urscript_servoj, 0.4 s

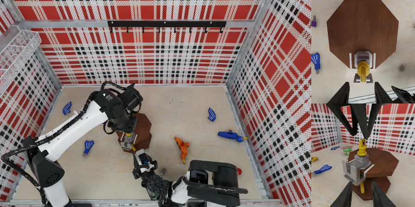R joints 79 97 20 77 52 0, 199 7 153, 90 44 0, 44 -90 1, 31. L joints -45 105 110 -83 -8 -31, 282 55 218, 24 -5 -97, -23 -97 -1, 37. Camera -124 -61 876, 64 -1 -77, -1 -100 1
servoj([1.3732, 1.7005, 0.3554, 1.3377, 0.9069, -0.0020]) # right
rq_move(170) # right
servoj([-0.7919, 1.8334, 1.9179, -1.4532, -0.1407, -0.5383]) # left
rq_move(153) # left

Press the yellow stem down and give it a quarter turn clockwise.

servoj([1.3732, 1.7005, 0.3555, 1.3377, 0.9069, 0.0000]) # right
servoj([-0.7890, 1.8205, 1.8372, -1.3712, -0.1429, -0.5255]) # left
rq_move(156) # left
